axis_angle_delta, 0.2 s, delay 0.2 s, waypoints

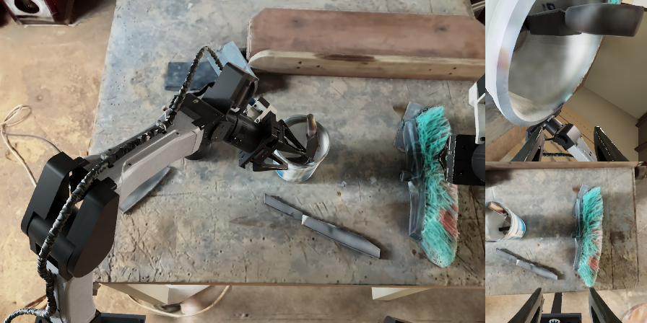R 269 -325 309, 45 -1 -89, -1 -100 1, 46. L 330 -93 150, -13 -83 -54, 28 -55 79, 49. Camera 5 -17 864, 40 2 -92, 5 -100 0

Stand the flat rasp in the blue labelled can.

right position: 0.0 0.0 -0.1; rotation: -0.69 -0.65 -0.31 0.3; gripper: 4.6
left position: 0.5 4.1 2.4; rotation: 0.95 -0.14 0.26 0.7; gripper: 6.6
